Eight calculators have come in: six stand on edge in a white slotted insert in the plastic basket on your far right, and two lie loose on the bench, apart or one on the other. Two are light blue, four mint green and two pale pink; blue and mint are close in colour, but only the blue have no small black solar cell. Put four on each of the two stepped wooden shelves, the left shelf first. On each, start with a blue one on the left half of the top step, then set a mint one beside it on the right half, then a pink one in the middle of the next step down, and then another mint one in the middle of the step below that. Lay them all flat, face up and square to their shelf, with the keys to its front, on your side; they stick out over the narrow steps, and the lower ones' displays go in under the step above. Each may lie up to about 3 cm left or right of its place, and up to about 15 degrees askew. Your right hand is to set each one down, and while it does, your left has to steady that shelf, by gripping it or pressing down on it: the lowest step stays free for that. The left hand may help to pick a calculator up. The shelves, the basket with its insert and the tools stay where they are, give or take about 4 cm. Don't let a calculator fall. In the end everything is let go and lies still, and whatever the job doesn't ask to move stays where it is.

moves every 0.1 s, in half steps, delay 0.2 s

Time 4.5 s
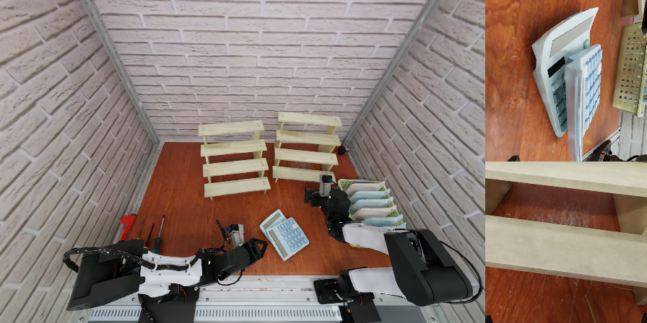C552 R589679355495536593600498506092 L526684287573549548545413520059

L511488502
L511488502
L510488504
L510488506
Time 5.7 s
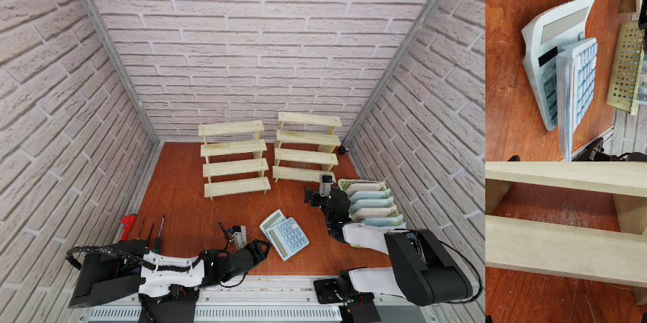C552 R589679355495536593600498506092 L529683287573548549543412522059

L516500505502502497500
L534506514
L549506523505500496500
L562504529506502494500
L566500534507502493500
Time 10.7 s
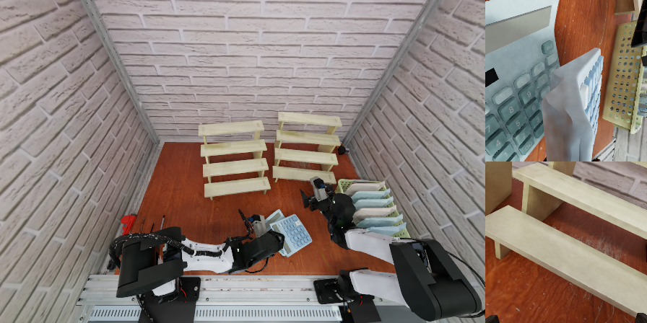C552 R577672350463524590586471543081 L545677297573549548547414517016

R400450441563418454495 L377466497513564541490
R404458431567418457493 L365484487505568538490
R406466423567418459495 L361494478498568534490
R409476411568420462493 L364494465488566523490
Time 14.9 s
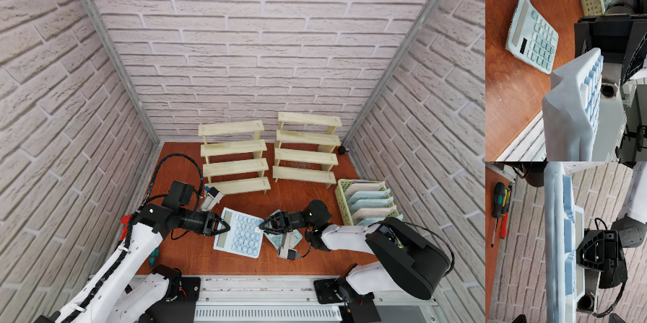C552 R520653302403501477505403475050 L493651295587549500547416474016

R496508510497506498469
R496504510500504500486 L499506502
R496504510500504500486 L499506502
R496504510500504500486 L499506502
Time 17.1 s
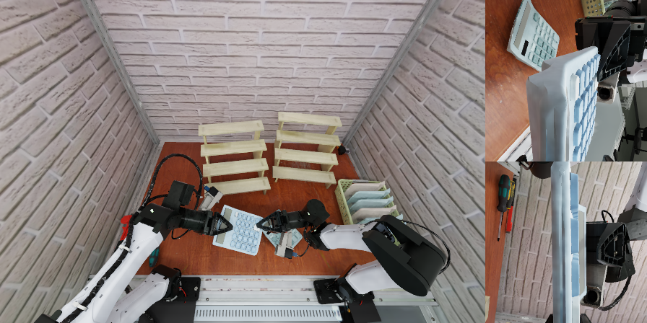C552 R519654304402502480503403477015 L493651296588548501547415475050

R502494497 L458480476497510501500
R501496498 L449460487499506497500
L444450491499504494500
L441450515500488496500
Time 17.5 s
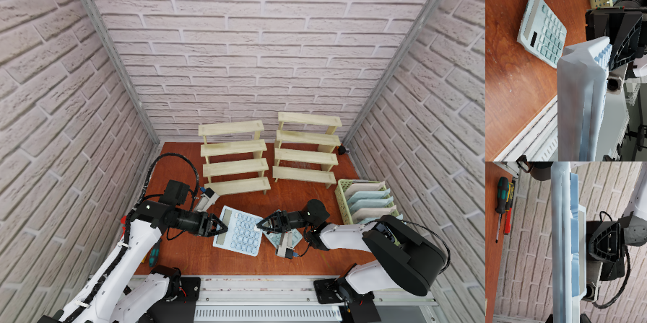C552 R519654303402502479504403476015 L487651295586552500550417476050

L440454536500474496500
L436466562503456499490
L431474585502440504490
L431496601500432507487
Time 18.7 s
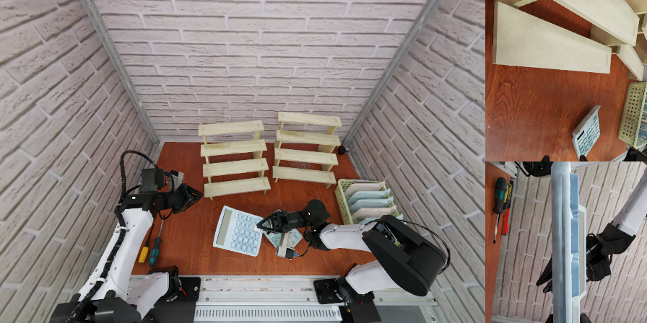C552 R519653303402501479504403476015 L468659329559564550556423532015

R486454611482558506490 L497546623498424485495
R482442639480568506490 L504548596503438488492
R482438656479572508490 L507550577506450490500
R473448666476572504490 L502550550507466493500
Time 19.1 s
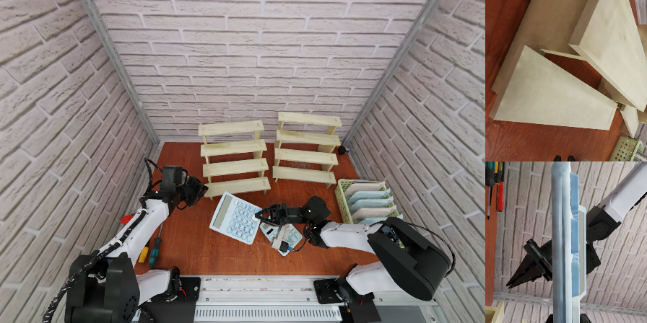C552 R517646315400497499503402479015 L472670344545566561539424553000

R467462672472572499490 L498552534508478495500
R453486671466572493490 L493546524507486497500
R446510667463572487490 L491542518506492499500
R444524651461574483490 L494534513504494500500
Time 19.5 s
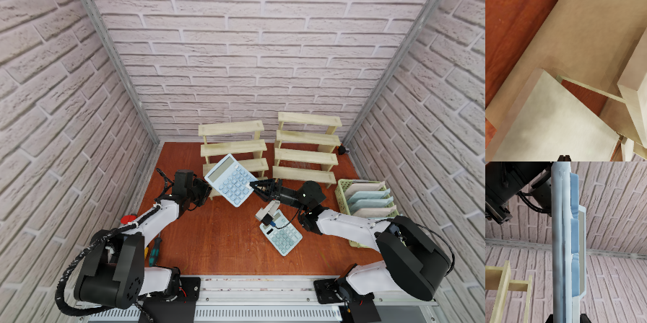C552 R512633339405493531503401485015 L473680347539565565530424558000

R447526639460576480490 L494532510
R451522618463576484490 L491536499498496503500
R454516605466574486490 L488546488490496505500
R463516587472564492490 L486554477482496506500
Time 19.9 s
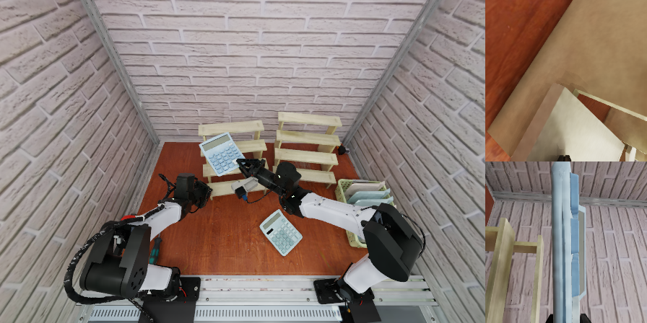C552 R500630358420504560495400501015 L473683349539562568529422555000

R468514574477554495490 L485564467477494507500
R480516556485542498490 L483572459471494508500
R484512542490532501490 L480582452468494511500
R490512524494520501490 L479586447465494511500
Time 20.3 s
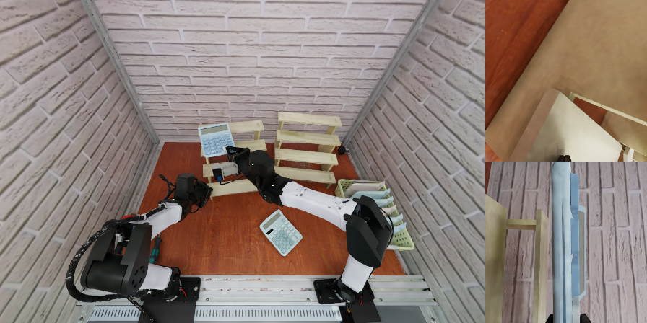C552 R492628369438513577496401513014 L474683349539561569529421554000

R491508515497512501490 L478592444462494512500
R494504510499508502490 L478592444462494512500
R491502506 L477594441460494511500
R491502504 L479594442462494512500
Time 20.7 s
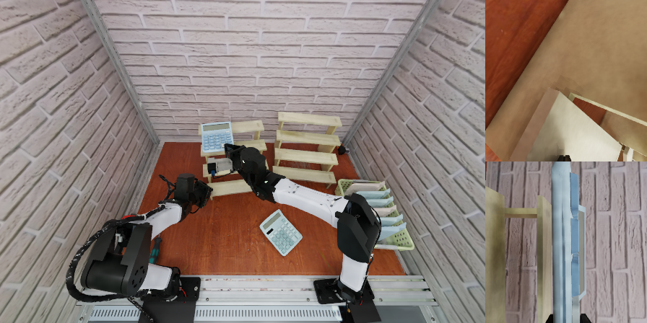C552 R492629371444515582496401516014 L474683349539561569529421554000

R489504503 L479592442460494511500
R489504503 L477594441460494511500
R489504503 L477594441460494511500
R491502504 L479592442460494511500
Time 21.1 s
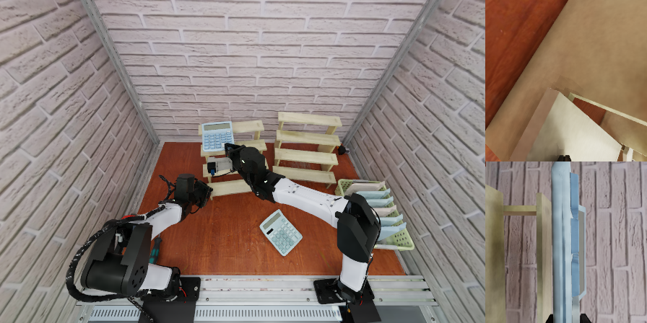C552 R492629371445515582497401516014 L474683349539561569529421554000

R493498503 L479592442460494511500
R498492503 L477594441460494511500
R502488501 L477594441460494511500
R500488500 L479592442460494511500
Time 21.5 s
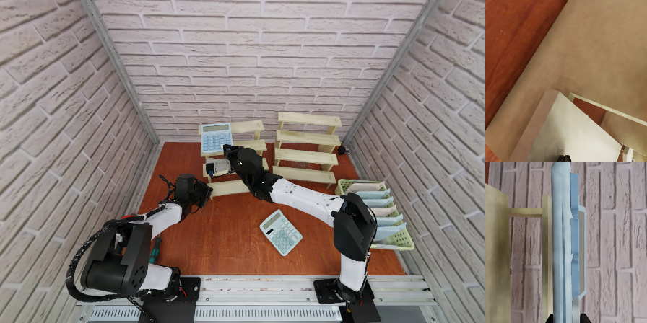C552 R491631372446516582496402517014 L474683349539561569529421554000

R500492500 L477594441460494511500
R500494500 L477594441460494511500
R500496500 L477592441460494511500
L477594441459494513500
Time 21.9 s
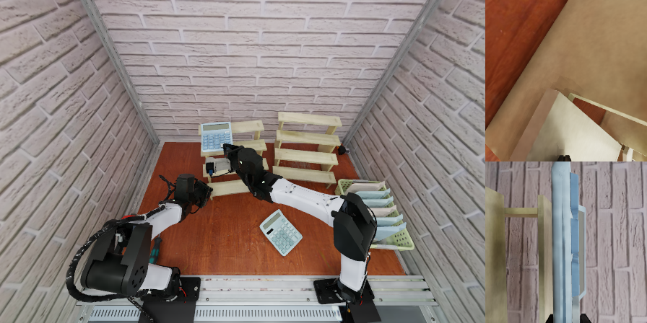C552 R491630372445515583497401516014 L474683349539561569529421554000

L477594441459494513500
L479592442460494511500
R495504509500498500490 L478592444460494511500
R491510518501496498490 L478592444460494511500
R483522543 L478592444460494511500
R477538568502494497490 L478592444460494511500
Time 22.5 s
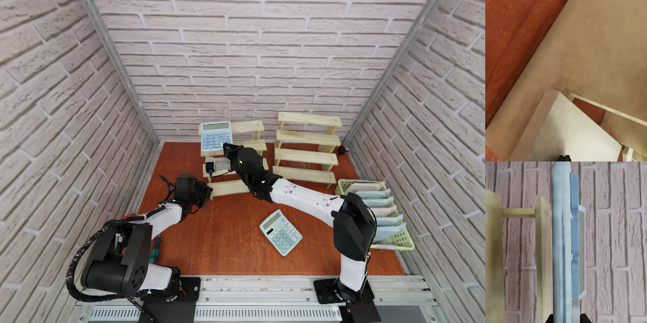C552 R490628372445513583498401515014 L474683349539561569529421554000

R478548592505496496490 L478592444460494511500
R487550605506498494490 L478592444460494511500
R493538599509498496490 L478592444460494511500
R493522587511496497490 L478592444460494511500
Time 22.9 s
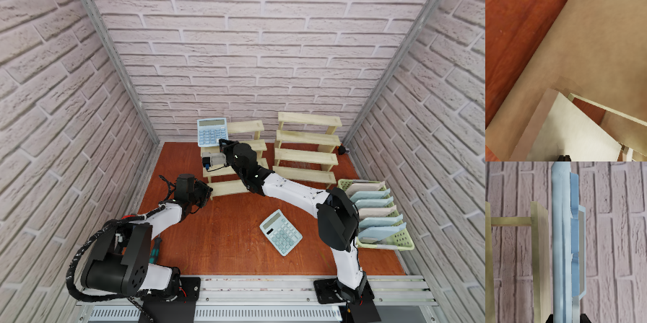C552 R485634384445511583499401513014 L474683350539561569529421554000

R493510564514496499490 L478592444460494511500
R496504549516496501490 L478592444460494511500
R498512529514496499490 L478592444460494511500
R499518521511496497490 L478592444460494511500
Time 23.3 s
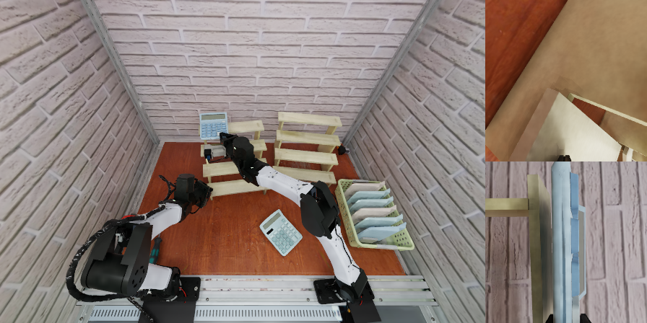C552 R485636397446506584501400508014 L474683350539561569529420554000

R502522513508498495490 L478592444460494511500
R505522510505498496490 L478592444460494511500
R506516509 L479592442460494511500
R506518509 L478592444460494511500
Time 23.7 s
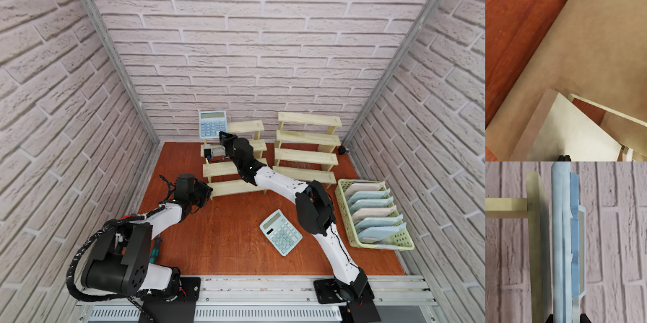C552 R483637398445502583502400504014 L474683350539561569529420554000

R506522509500498493490 L478592444460494511500
R506526509500498493490 L478592444460494511500
R506526509500498493490 L479592442460494511500
R506526509498498492490 L479592442460494511500
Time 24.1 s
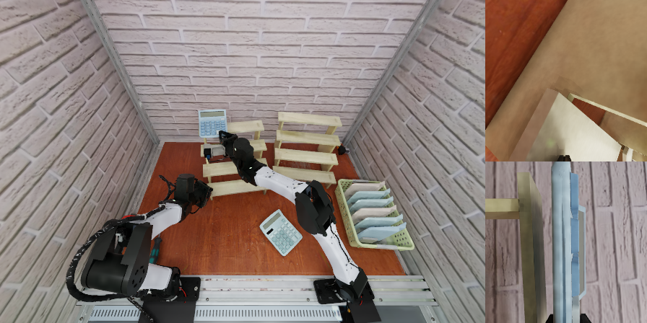C552 R483636398445500583503400502014 L474683350539561569529420553000

R506528509497500493490 L479592442460494511500
R505528508497500493490 L477592441460494511500
R501524503 L477592441460494511500
R498518499 L477592441460494511500
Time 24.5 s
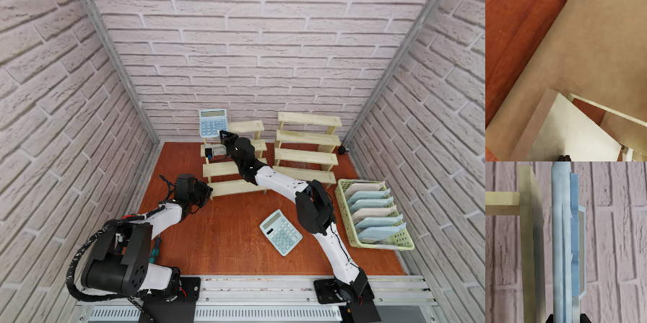C552 R485637400445501583501400501014 L474683350539561569529420553000

R498510496 L477592441460494511500
R499504497 L479592442460494511500
L479592442460494511500
L477592441460494511500
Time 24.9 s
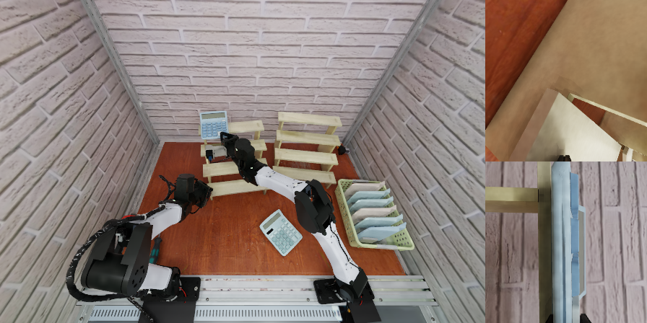C552 R485640400444502583499400502014 L474683350539561569529420553000

L477592441460494511500
L477592441460494511500
R500498500499500502532 L477592441460494511500
R500498500499500502532 L477592441460494511500
R500498500499500502525 L477592441460494511500
L479592442460494511500
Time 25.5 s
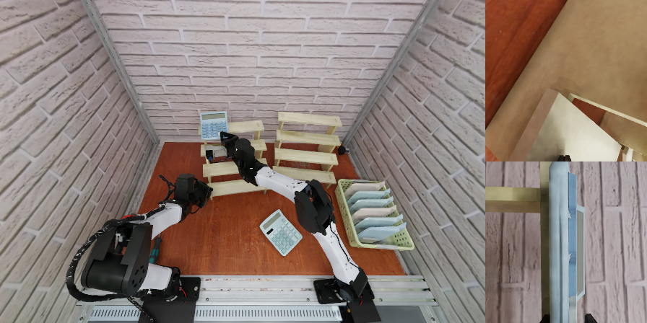C552 R485639400444501583500400502044 L474683350539561569529420553000

R500504500 L479592442460494511500
R500504500 L477592441460494511500
R500504500 L477592441460494511500
R503502495495500497500 L477592441459494513500
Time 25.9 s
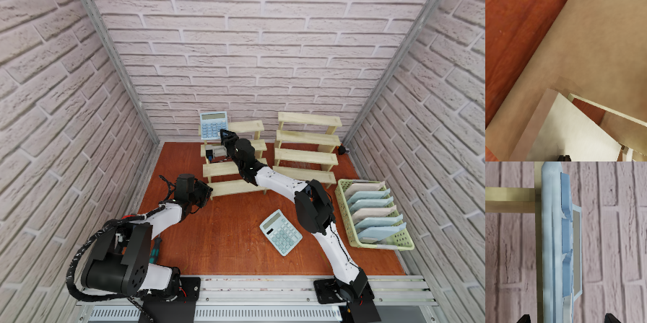C552 R485639400444501583500400502045 L474683350539561569529420553000

R505498491494500494500 L477592441459494513500
R514490473491502492500 L479584442460494511500
R522476457491502492500 L480576445462494512500
R534460434490500489500 L481552451466496510500
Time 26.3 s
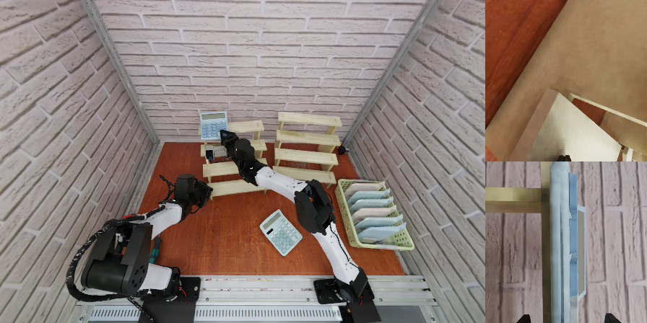C552 R485642399444505583498400505045 L474683350539561569529420553000

R540442416490496489500 L484530457470496507500
R563446421487492487500 L490498466479500508500
R583456434484488483500 L498470480489504507500
R619470456481486481500 L522452480502520508514
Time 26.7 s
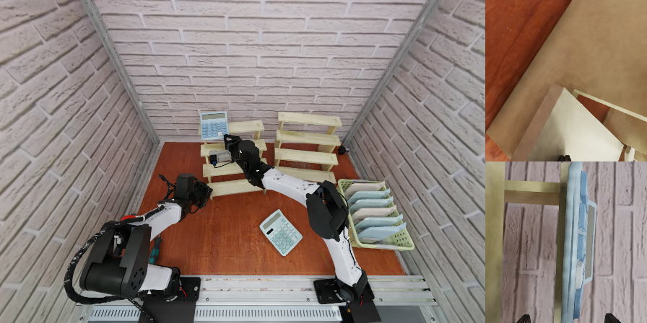C552 R492638389444515582491401512045 L473683347539564566529424558000

R648482476480486478500 L545434483515538509507
R669494477478486479500 L577444463523560509510
R667502462478484479500 L598460443524576507500
R654510437477482484500 L612484428521590504514
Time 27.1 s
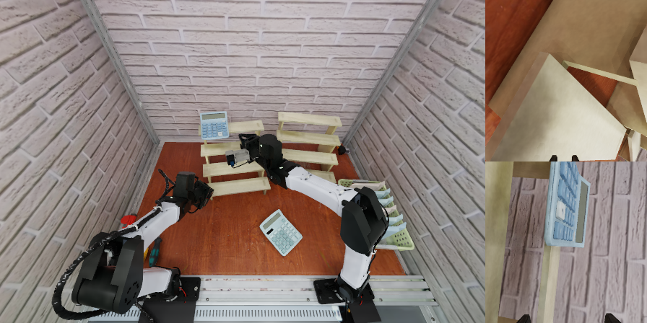C552 R515631385443525578484403520045 L478676343545565562539424551008

R645514425478480486500 L616498423519596500510
R640514417479484492500 L613510427518600494514
R641510413482488496500 L611522430516602489510
R638502409486496501500 L607524441516600482515
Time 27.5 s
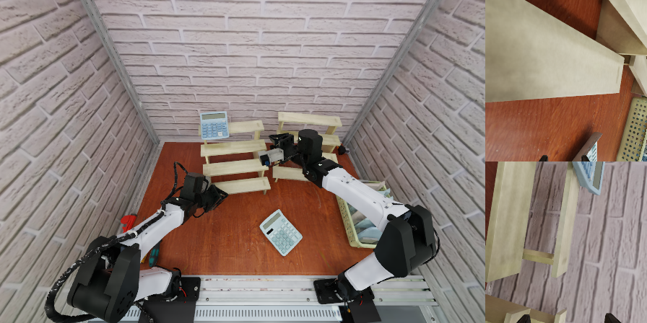C552 R543630378442535574479406529045 L493676333568561541557421523026

R634496404490498505500 L601516450520598475510
R629490401493502507500 L596512463522592471514
R625488401496506510500 L590514469523586467509
R617492398499508509500 L579514476519572469510
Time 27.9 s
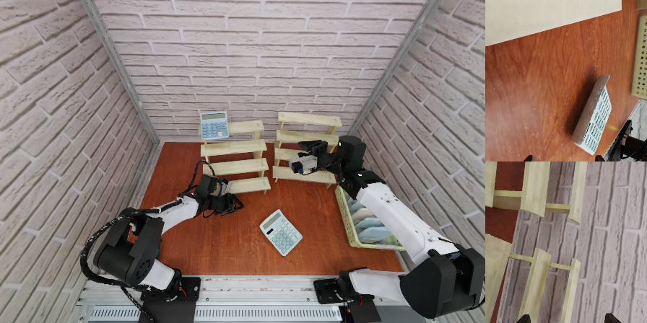C552 R570627365446536576484407533045 L507684326584555507555417493044

R611496397502510508500 L568516478515560472506
R600508402505512508500 L551510482512544477505
R590518407505512508500 L541504487507532481500
R567528422501510506500 L524500491504520486500
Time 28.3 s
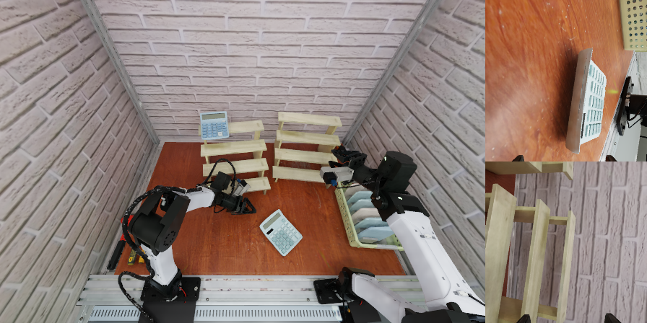C552 R593623351456529585493405529045 L517689326587546484540413472055

R552530435500508504500 L516496493500514488500
R527528456498502503500 L508496495498508492500
R517528468497500505500 L507496497497506493500
R504524482495498504500 L507498497497506493500
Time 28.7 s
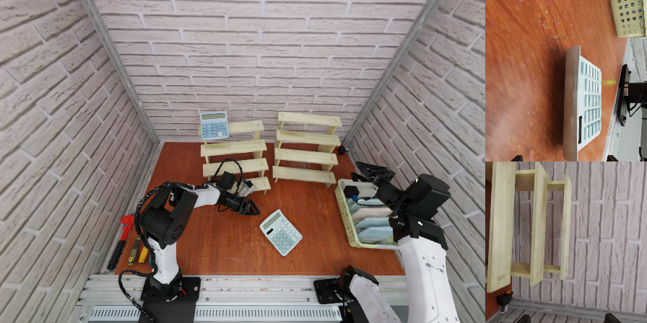C552 R606624340465525590498403526045 L520689325588543479535412467055

R498522487496496502500 L507498497497506493500
R494516491496496502500 L505498496498504496500
R494516491494496501500 L502498497
R494514494
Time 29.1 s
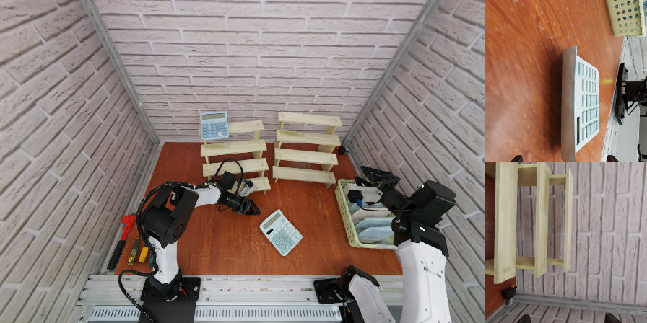C552 R607626338465524590499403526045 L520689325588541477533412467055

R494514494
R496512495
R498510496
R499508497
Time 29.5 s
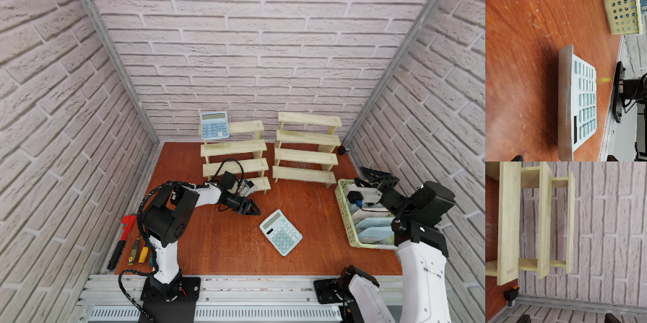C552 R607626338464526590499404527045 L521689325588540477532411467055

R498504499
hold
hold
hold
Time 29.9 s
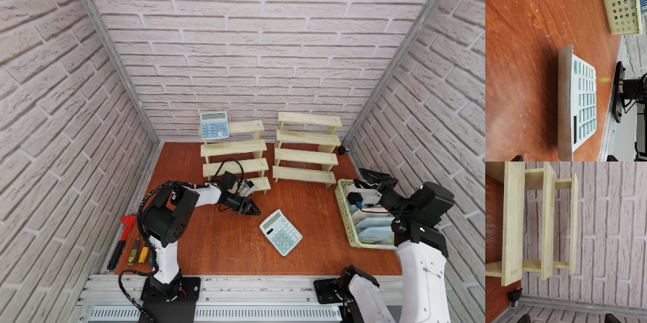C552 R607627337463527589499404528045 L521689325588540477532411467055

hold
L509502505501498498500
L518504509502496497500
L537512504503496495500
L554520500503494495500
L561530488500494496500
L559540480498494499500
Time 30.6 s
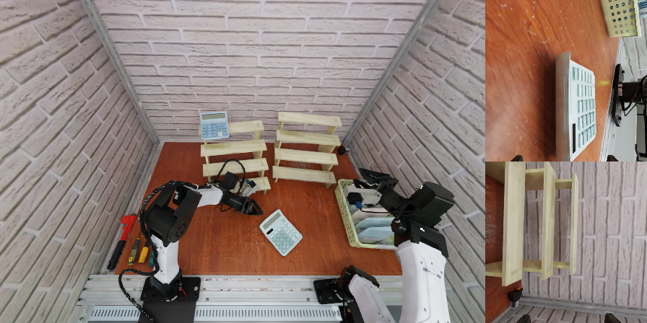C552 R607627337463527589499404528045 L526689325589538477529411466055

L550538484497494501500
L541534490499492502500
L533524497502490501500
L526526492501490503500
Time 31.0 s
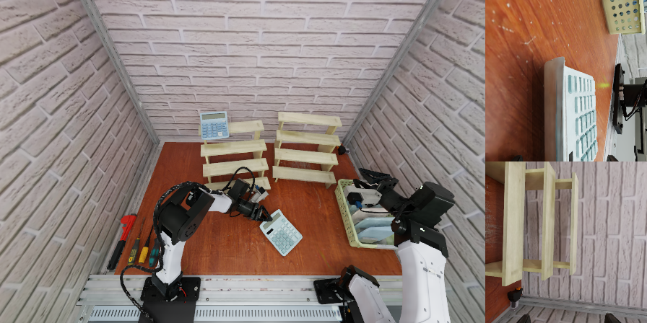C552 R607627337463527589499404528045 L535694320590536474527410467055

L520526487500490504500
L514526481499492506500
L511528479498492508500
L508528479496492510500
